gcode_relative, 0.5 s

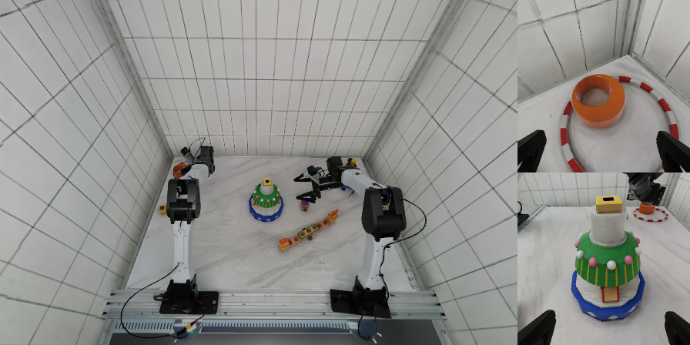R 410 -111 154, 0 95 -32, 100 -1 -1, 92. L 590 423 85, 46 73 -50, 84 -54 -2, 92. Camera -129 61 893, 65 0 -76, 0 -100 0

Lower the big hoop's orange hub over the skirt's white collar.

T1 G91 G1 X0.0 Y0.0 Z0.0 A0.0 B0.0 C0.0 S91.8
T2 G91 G1 X6.6 Y14.0 Z-21.0 A0.3 B-0.2 C0.4 S92.2
